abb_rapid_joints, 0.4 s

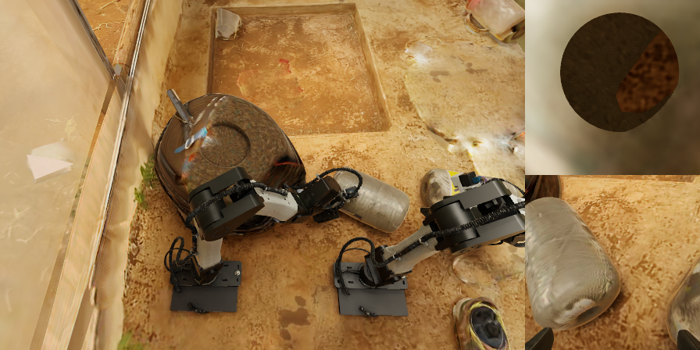R joints -76 100 67 -87 -46 -111, 166 -402 136, 61 51 -60, 46 -85 -26, 94. L joints -62 103 46 10 -10 20, 227 -133 38, 47 -51 -72, -88 -31 -36, 72. Camera -195 48 957, 48 3 -88, 2 -100 -2
T_ROB_R: MoveAbsJ [-76.1,100.1,66.7,-87.1,-45.6,-110.6], vmax, fine, tool0;
T_ROB_R: g_MoveTo 94.0;
T_ROB_L: MoveAbsJ [-61.8,102.8,46.4,9.5,-10.4,20.2], vmax, fine, tool0;
T_ROB_L: g_MoveTo 72.3;

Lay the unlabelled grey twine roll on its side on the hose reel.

T_ROB_L: MoveAbsJ [-55.3,107.3,54.0,14.1,6.0,34.4], vmax, fine, tool0;
T_ROB_L: g_MoveTo 68.2;
